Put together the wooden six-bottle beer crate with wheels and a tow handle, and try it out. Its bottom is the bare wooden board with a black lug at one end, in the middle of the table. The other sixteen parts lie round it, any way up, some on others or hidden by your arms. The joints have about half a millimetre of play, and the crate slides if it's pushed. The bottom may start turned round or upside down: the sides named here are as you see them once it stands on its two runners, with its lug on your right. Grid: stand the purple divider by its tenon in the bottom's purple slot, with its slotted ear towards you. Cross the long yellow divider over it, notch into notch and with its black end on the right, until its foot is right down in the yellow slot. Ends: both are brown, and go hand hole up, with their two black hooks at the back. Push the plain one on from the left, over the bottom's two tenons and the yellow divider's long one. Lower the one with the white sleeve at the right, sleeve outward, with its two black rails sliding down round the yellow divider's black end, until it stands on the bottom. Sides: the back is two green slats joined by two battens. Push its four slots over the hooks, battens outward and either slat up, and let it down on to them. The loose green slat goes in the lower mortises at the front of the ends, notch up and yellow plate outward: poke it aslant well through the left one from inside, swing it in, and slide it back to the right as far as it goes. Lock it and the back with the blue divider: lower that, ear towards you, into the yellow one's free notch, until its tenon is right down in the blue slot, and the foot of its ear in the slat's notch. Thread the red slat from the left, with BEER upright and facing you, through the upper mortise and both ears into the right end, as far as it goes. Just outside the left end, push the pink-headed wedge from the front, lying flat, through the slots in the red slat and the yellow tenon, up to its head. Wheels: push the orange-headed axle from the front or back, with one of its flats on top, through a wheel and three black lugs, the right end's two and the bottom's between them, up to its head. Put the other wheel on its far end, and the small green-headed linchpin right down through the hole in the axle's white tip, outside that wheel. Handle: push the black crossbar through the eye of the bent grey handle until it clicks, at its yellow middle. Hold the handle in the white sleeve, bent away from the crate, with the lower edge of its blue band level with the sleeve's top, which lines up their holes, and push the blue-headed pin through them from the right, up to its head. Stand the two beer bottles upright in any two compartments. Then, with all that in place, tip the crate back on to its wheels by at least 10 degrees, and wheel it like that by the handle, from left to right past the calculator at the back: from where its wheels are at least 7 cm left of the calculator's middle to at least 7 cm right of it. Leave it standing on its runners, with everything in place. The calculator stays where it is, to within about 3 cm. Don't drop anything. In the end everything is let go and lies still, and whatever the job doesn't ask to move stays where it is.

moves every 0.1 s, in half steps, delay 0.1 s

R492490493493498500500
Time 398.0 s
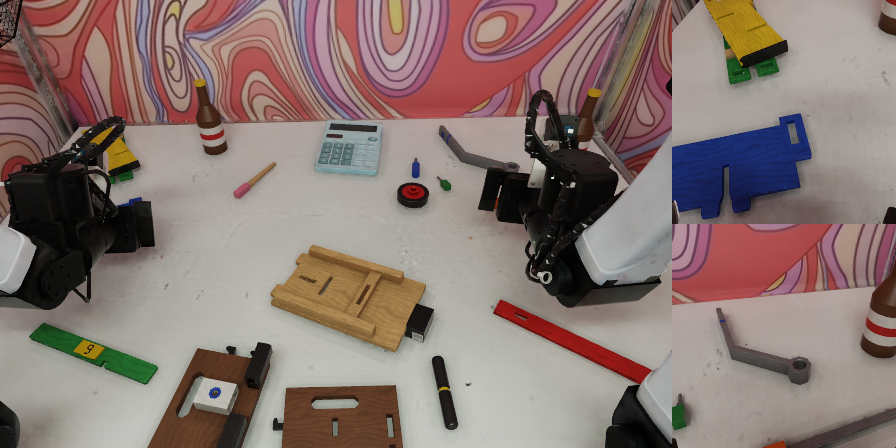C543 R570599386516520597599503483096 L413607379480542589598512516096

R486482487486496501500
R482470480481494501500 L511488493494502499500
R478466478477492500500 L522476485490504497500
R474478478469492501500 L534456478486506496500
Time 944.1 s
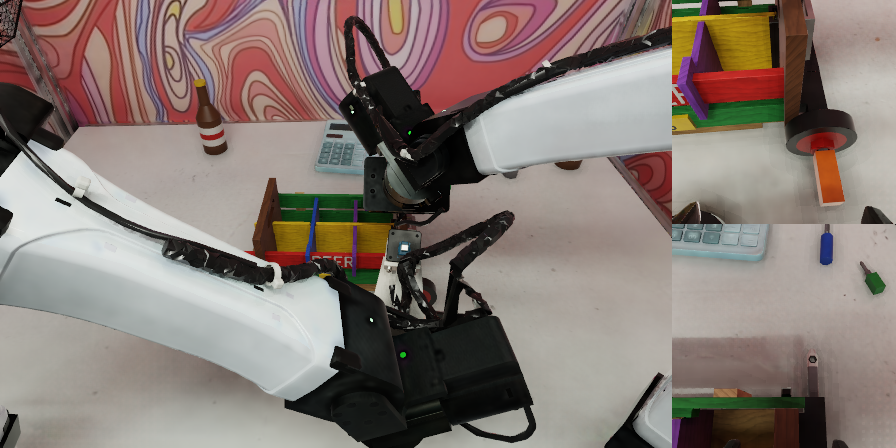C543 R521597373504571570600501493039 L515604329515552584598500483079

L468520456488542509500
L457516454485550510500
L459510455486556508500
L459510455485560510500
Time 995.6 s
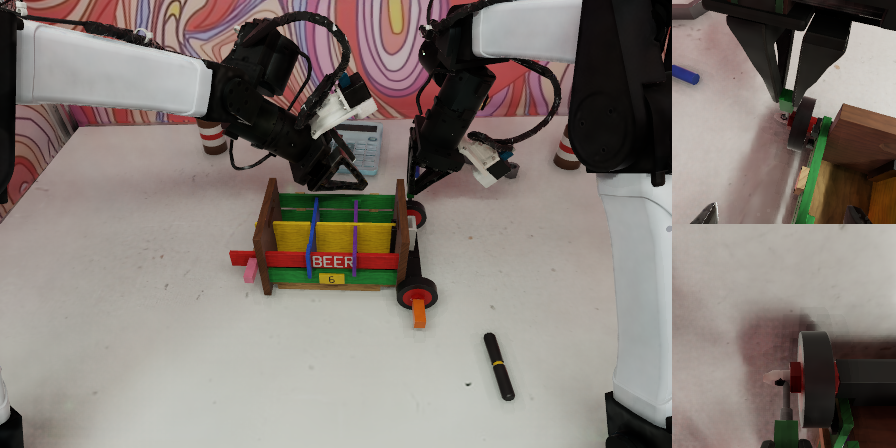C543 R528606387467594500494498400010 L507593382576563518523499403059

R499496506
R499496506
R499496506
R499496506
R499496506
R499496506
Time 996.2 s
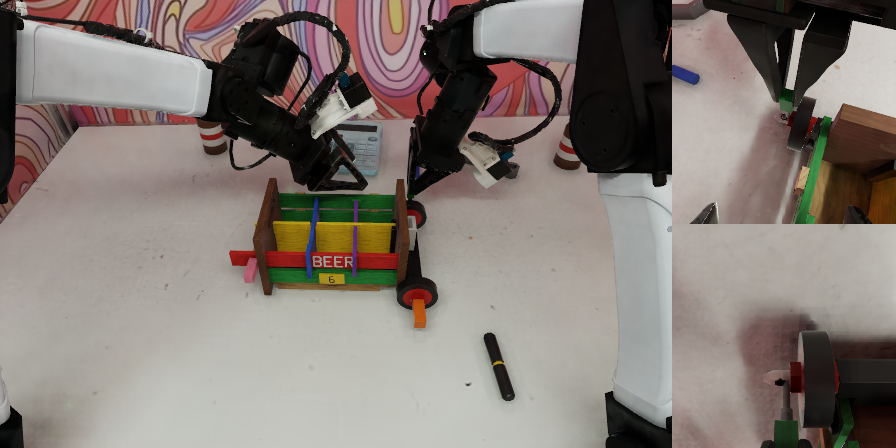C543 R528606387467594501494498400010 L506593382576563518523499403059

R499496506
R500496504
R501496503
R501494498
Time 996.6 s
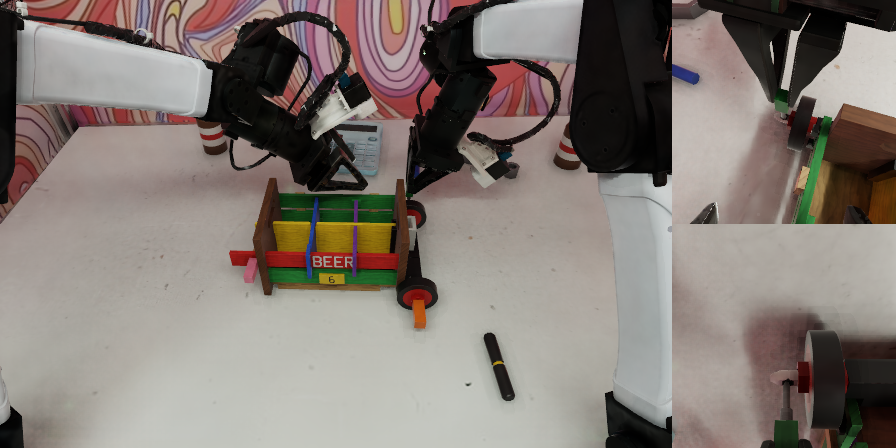C543 R527606388466594502494500400010 L506593382576563518523499403059

R501494498
R501500498
R501506498
R500508500
R503510499
R503510499
R503508499
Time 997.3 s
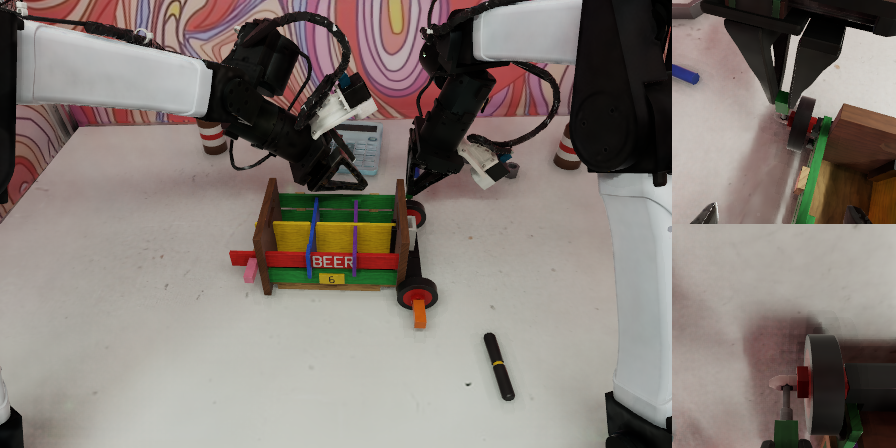C543 R527607388466594502494500400010 L506593382576563518523499403059

hold
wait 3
R502506501
R500510500
R500514500
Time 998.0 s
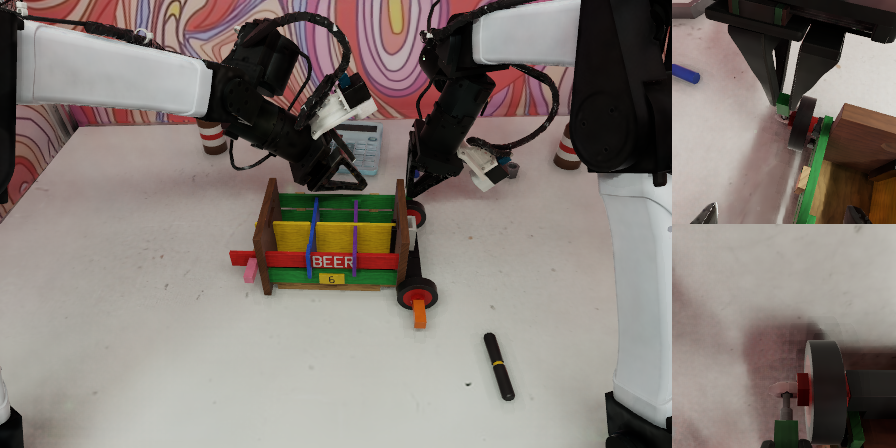C543 R527608388466594502494500400010 L506593382576563518523500403059

R500518500
R501512503
R501508503
R500506500
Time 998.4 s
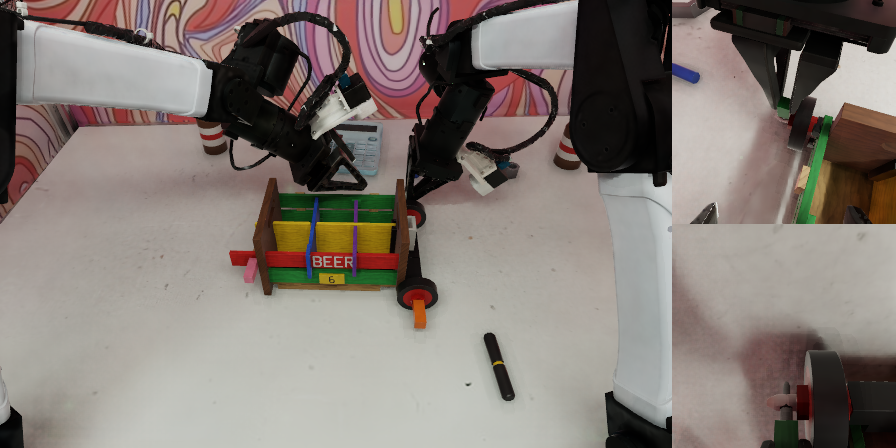C543 R527610388466594502494500400010 L506593382576563518523499403059

R500506500
R500506500
hold
hold
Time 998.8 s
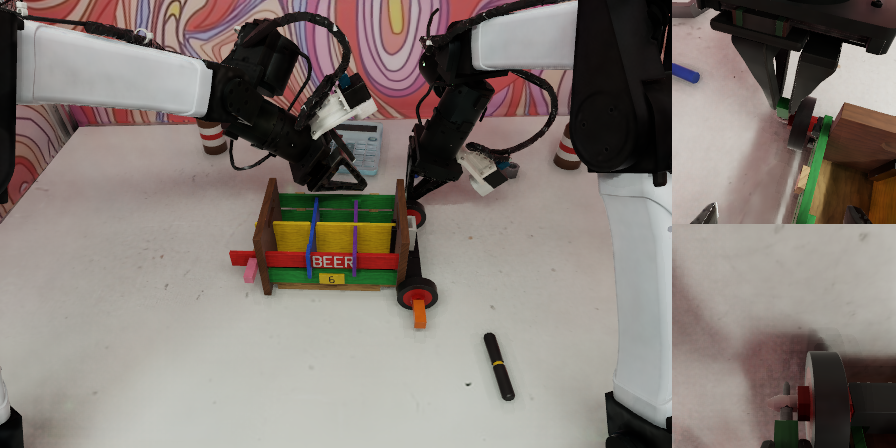C543 R527610388466594502494500400010 L506593382576563518523499403059

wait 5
R500500504500500500528
R500498507500500500528
R499498506500500500520
R498500496
R499500495
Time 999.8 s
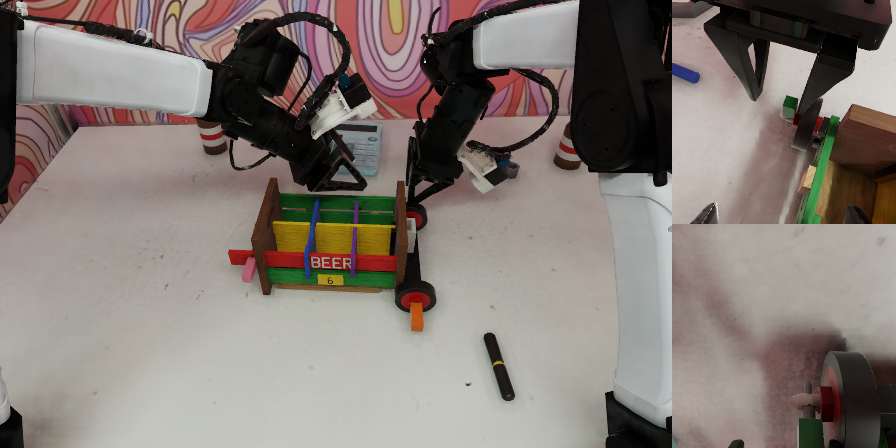C543 R528609389466594505494503400036 L506593382576563518523499403059

R499500495
R498500496
R498500496
R498500496
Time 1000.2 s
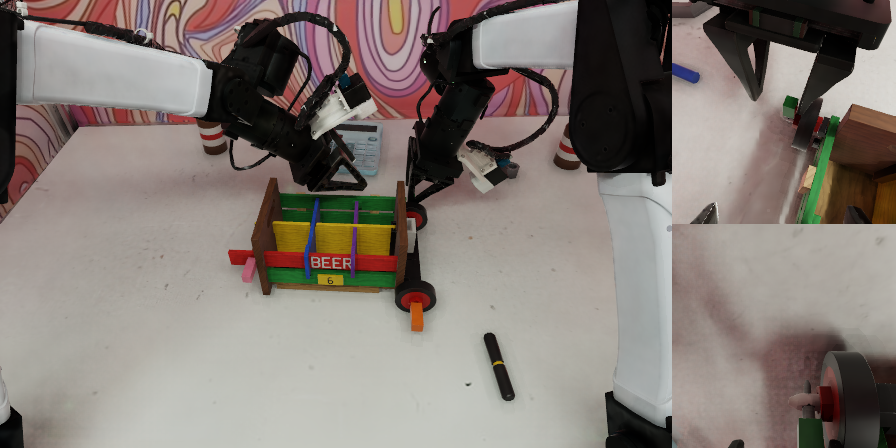C543 R528609389466594504494502400036 L506593382576563518523499403059

R498500496
R499500497
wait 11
R508478498
R514456499
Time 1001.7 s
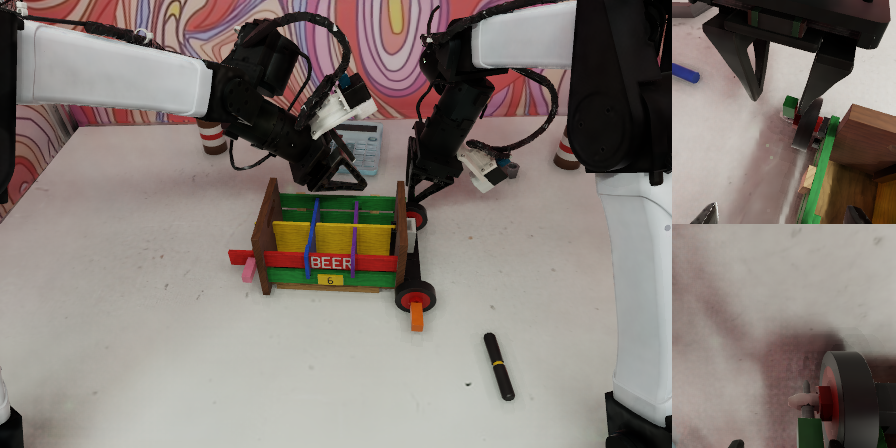C543 R528609389467594503494501400036 L506593382576563518523499403059

R526452503506488497500
R535458511516476493500
R541474517524466491500
R541478521529458489500
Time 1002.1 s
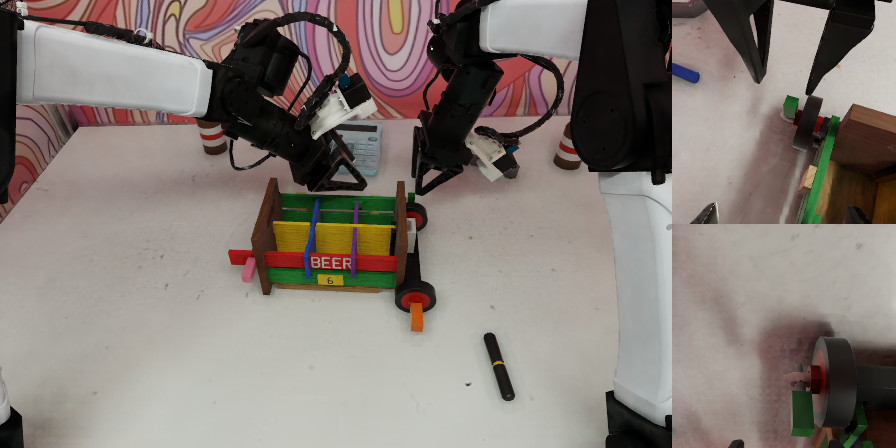C543 R531605388467594501500501400036 L506593382576563518523499403059

R541478529535454488500
R542478531539450485500
R543476534540450486500
R543476537543450486500
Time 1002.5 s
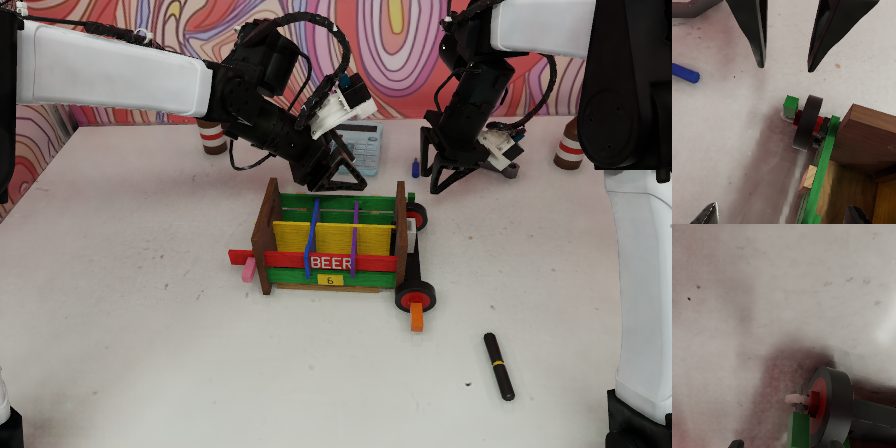C543 R535605389470595502522509403036 L506593382576563518523499403059

R545474538545450487500
R544470540547448486500
R543468541547448486500
R542466543547448486500
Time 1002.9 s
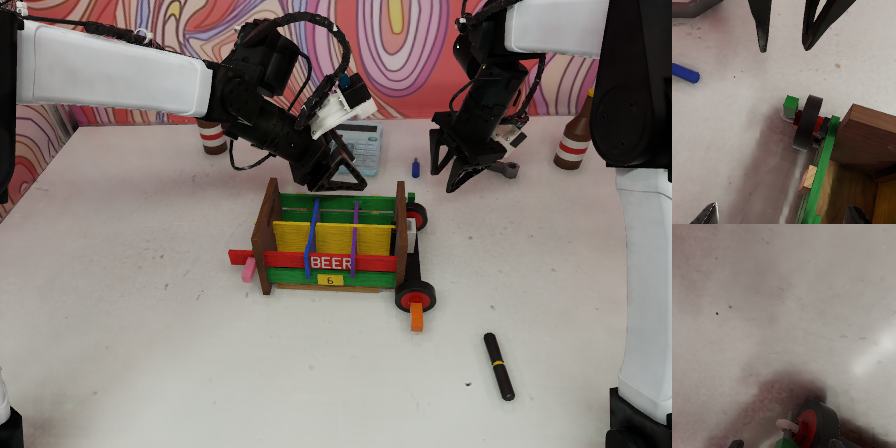C543 R541606391472596506545519413036 L506593382576563518523499403059

R541468545547448486500
R541468545547448486500
R541468545547450486500
R541466545549450487500
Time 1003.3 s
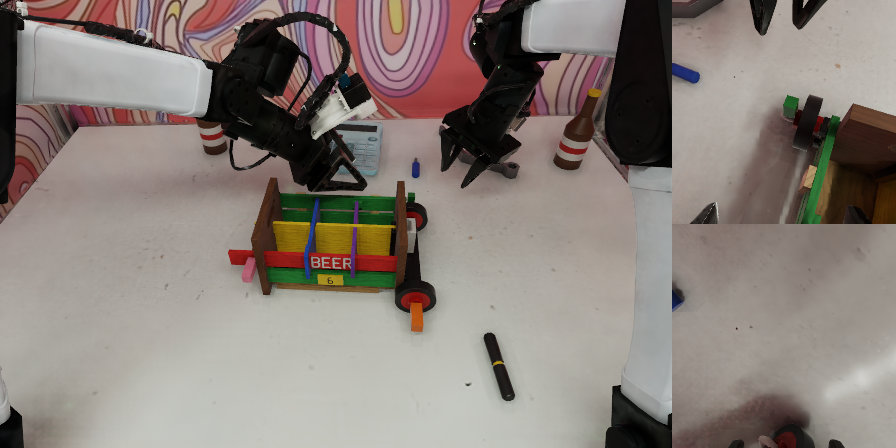C543 R546606393473596512566527430036 L506593382576563518523499403059

R541464545550450485500
R540462546550448485500
R537460547550448485500
R537460547549448487500
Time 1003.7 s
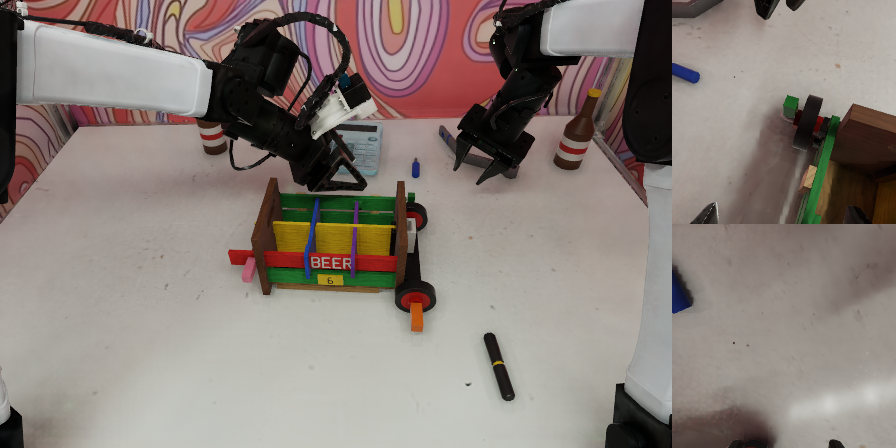C543 R552606396474595518582532452036 L506593382576563518523499403059

R538462545549448487500
R537460544551448488500
R533460542551446488500 L500492496508506502477
R530456543550446490500 L502484492519512504477
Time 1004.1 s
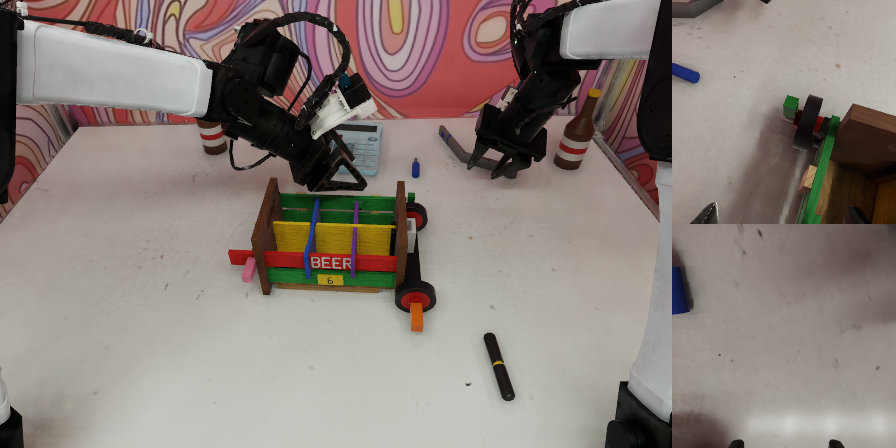C543 R558606398473593524592532477036 L506593382576563518523499403054

R528454547550446490500 L499472490531518506487
R528454547550446490500 L496462486540522507500
R529456545550446490500 L495450485546526508500
R529458545550446490500 L492440482552528507500
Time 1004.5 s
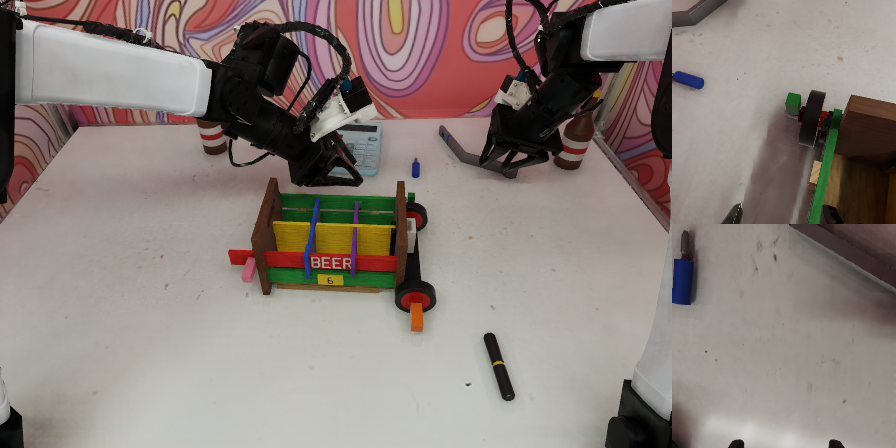C543 R563605401470591529595530505036 L506593382575563519517510402036

R529460545550446490500 L490438481553528508500
R528464547548444489500 L491442479555528509500
R527466548548444489500 L493446480555530509500
R529468549548444489500 L496446479555530509500
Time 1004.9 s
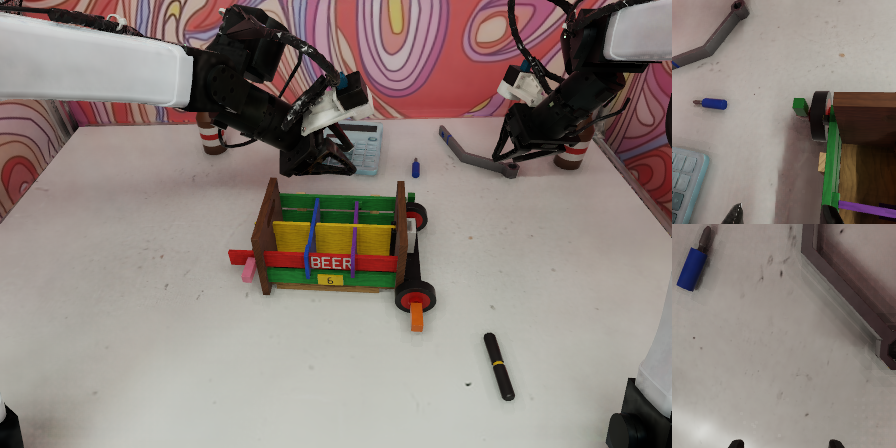C543 R568603403465587534592524532036 L504586381575562524504532405036

R528476544545446489500 L496446479555530509500
R529478542544446488500 L497444477555530509500
R528478539544446488500 L497442477555530509500
R525478537541448489500 L497446477553528508500
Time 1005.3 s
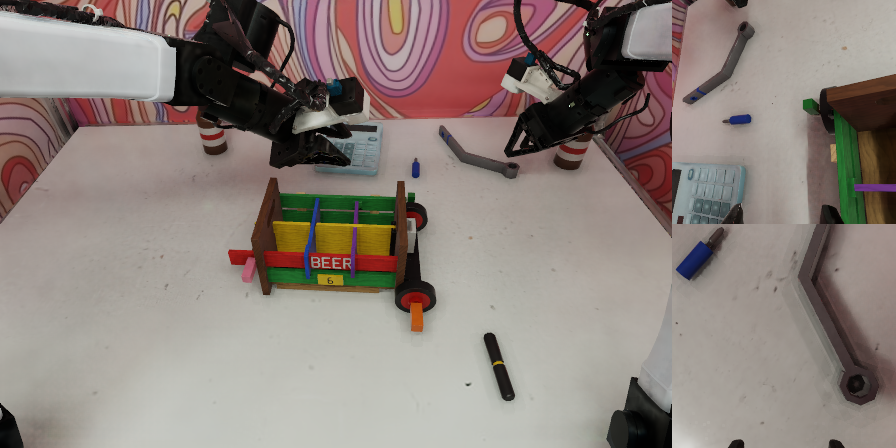C543 R573603407460584537581513557036 L503581380575559528490552415036

R517478531535460492500 L498456480541522505500
R513480526531464495500 L498462483536520505500
R511480525528468496500 L497464485533518503500
R513482526528470496500 L495464485533516503500
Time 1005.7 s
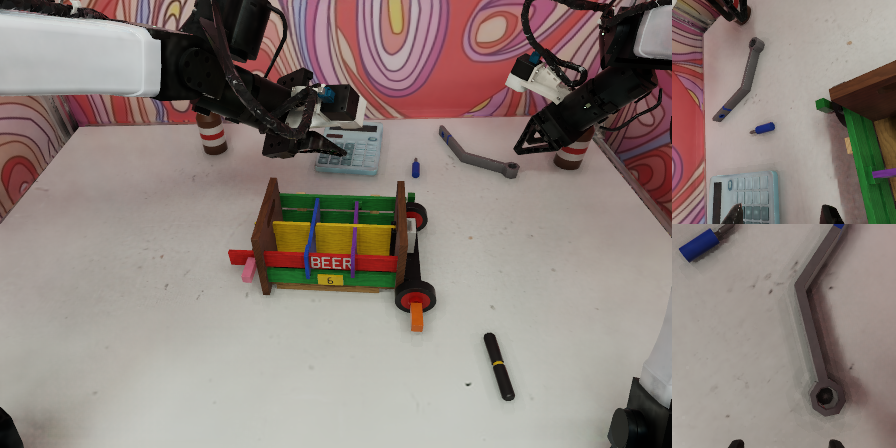C543 R577602409456581538569503573036 L502577379576557530480566427036

R514482524525474496500 L496462484531514502500
R513484521524474498500 L497460485530516501500
R515482522524474498500 L497460485530516501500
R511484520522478499500 L497468485524512502500
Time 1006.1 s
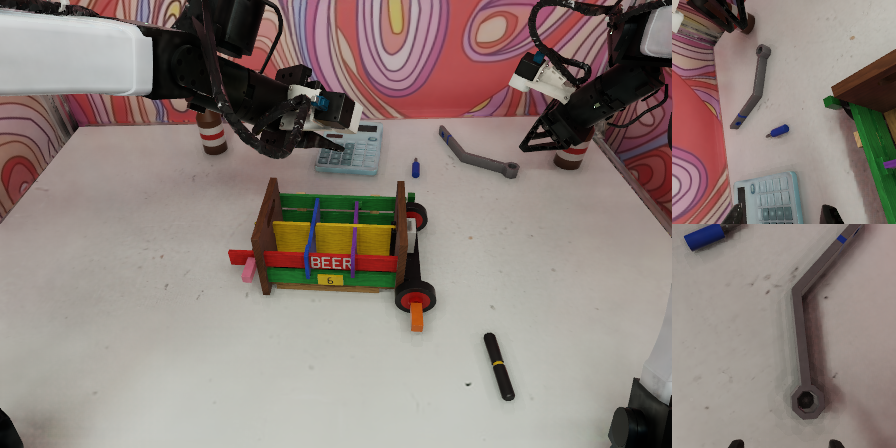C543 R579602411453579539559495581036 L502575378577555532473573437036

R506486517516486500500 L501470482519510499500
R501486514513492501500 L500474484513506498500
R499486513512496503500 L499478486508504498500
R500486516512498503500 L500480484506504497500
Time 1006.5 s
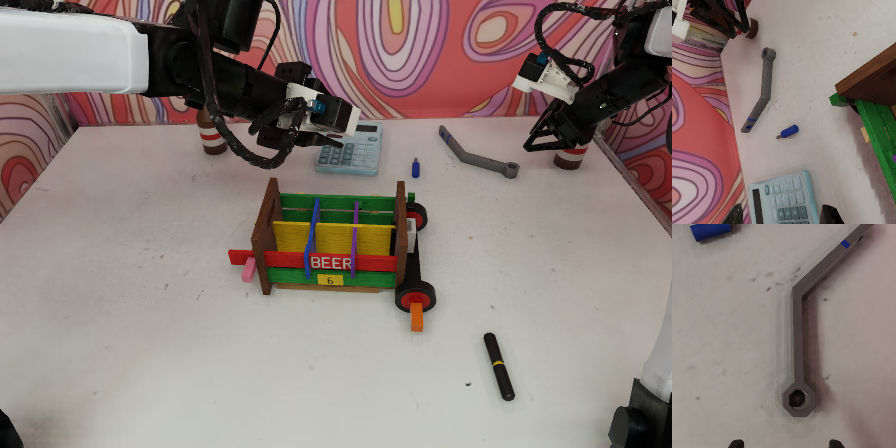C543 R580602411451579538553492584036 L501573378577554532470576442036

R500486516512498503500 L500480484506504497500
R501488514511498502500 L500482488506502497500
R503490511509500501500 L501486494
R503492506 L502496497
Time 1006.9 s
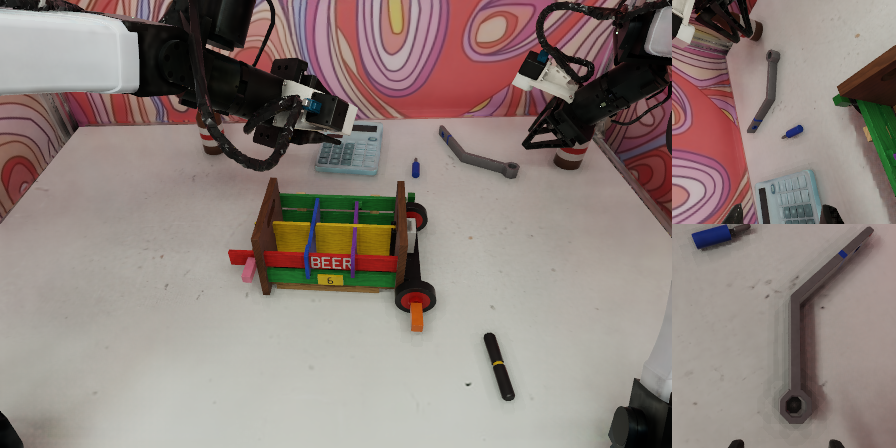C543 R580601412450577539552491585036 L501571377578553533471578445036

R502496504 L504502498
L502504497
hold
R500498496
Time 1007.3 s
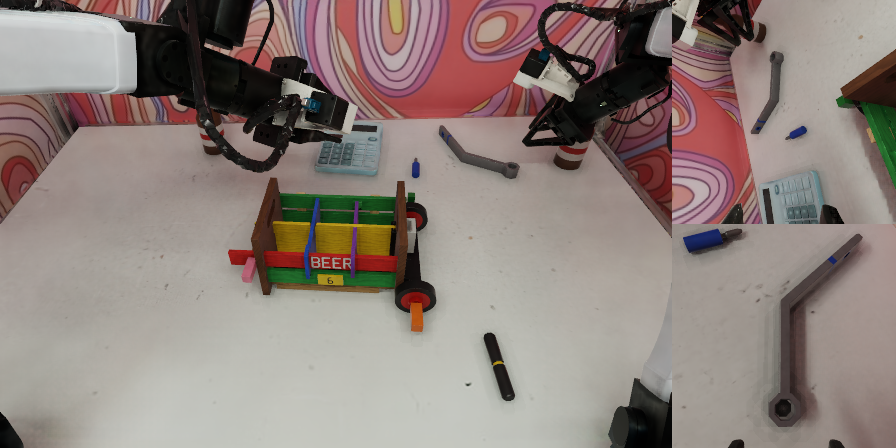C543 R580600413450576541552488585036 L501571376578552533471579445036

R500496496
R499494497
R499494497
R500492500
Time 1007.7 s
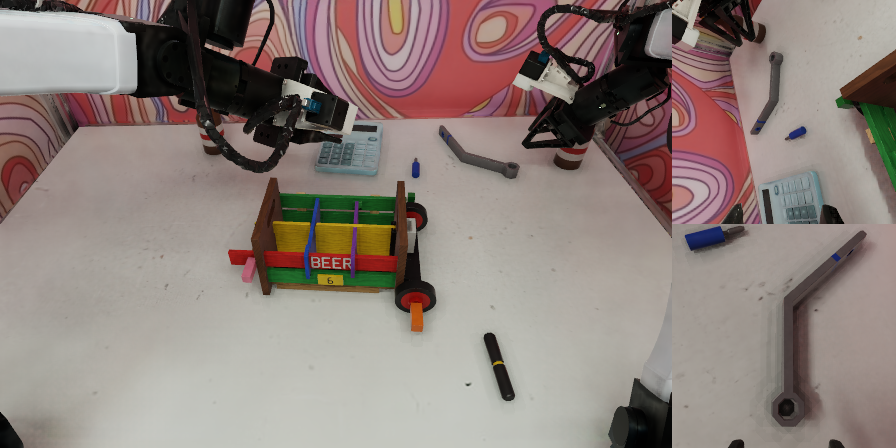C543 R580601413450576541552489585036 L501571376579552533471579445036

R500492500
R500492500
R487512511496500500500
R474530522491498499500
R461550535487498499500
R451578545480498498500
R451598536476500498500
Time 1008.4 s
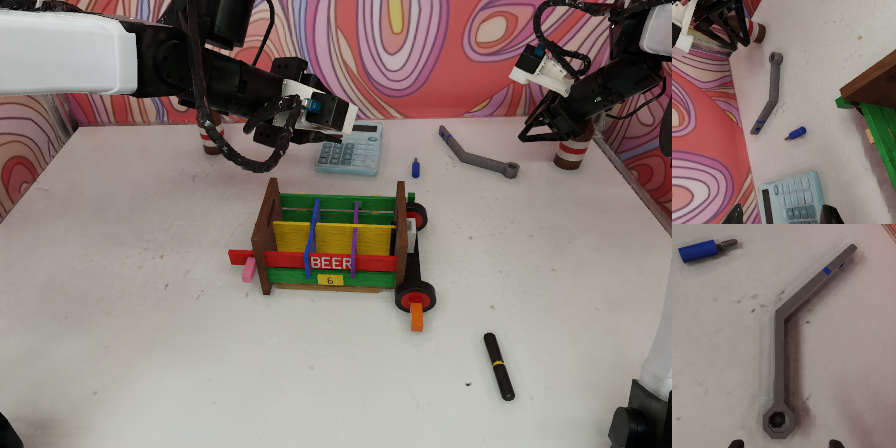C543 R578600417449576541552489585036 L501571376578552533471579445036

R457600526473502498500
R469584521479504497500
R478568522483504497500
R484556516486502496500
